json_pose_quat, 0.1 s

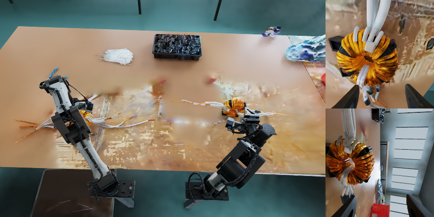R 349 -428 178, 98 0 -19, 19 1 98, 69. L 338 471 122, -9 3 -100, -99 -13 9, 66. Camera -158 3 986, 54 -1 -84, 2 -100 2
{"right": {"position": [0.349, -0.428, 0.178], "rotation": [0.452, 0.543, 0.549, 0.447], "gripper": 0.069}, "left": {"position": [0.338, 0.471, 0.122], "rotation": [0.018, 0.751, -0.659, -0.046], "gripper": 0.066}}

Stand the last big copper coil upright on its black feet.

{"right": {"gripper": 0.070}, "left": {"position": [0.336, 0.469, 0.103], "rotation": [0.037, 0.752, -0.655, -0.059], "gripper": 0.065}}
